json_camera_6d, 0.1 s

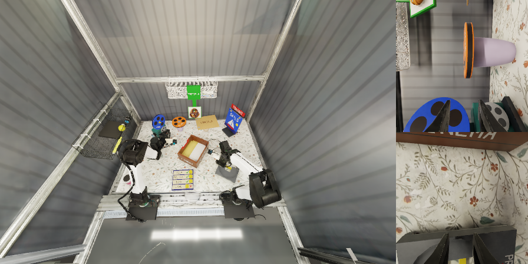R 158 222 890, -20 38 90, 47 -77 43, 30. L -253 0 1005, 34 -72 60, 1 65 76, 34. Camera 901, -2 -63 -78
{"right": {"position": [0.158, 0.222, 0.890], "rotation": [-0.860, -0.510, 0.024, 0.470, -0.772, 0.427], "gripper": 0.030}, "left": {"position": [-0.253, 0.000, 1.005], "rotation": [0.939, 0.256, -0.231, 0.012, 0.646, 0.763], "gripper": 0.034}}

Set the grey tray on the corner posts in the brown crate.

{"right": {"position": [0.158, 0.222, 0.890], "rotation": [-0.859, -0.512, 0.025, 0.472, -0.772, 0.426], "gripper": 0.030}, "left": {"position": [-0.252, -0.004, 1.000], "rotation": [0.937, 0.260, -0.233, 0.018, 0.630, 0.776], "gripper": 0.034}}
